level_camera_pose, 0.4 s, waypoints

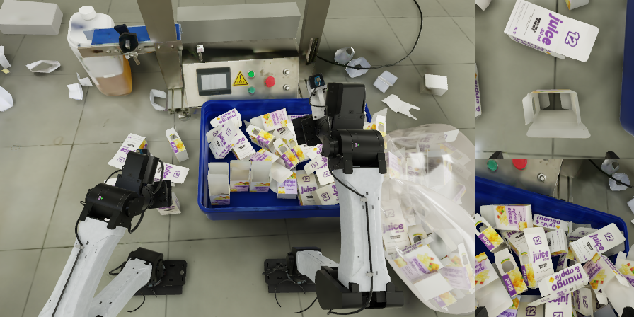R 218 512 404, 12 66 74, 94 -31 12, 94. L -217 673 270, -5 89 45, 99 -1 11, 69. Camera 875, 2 87 49, 100 -2 0
R555628351512566574594469512094 L446668317495589545599499511069

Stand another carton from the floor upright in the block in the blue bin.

L446670317496591542599500510070
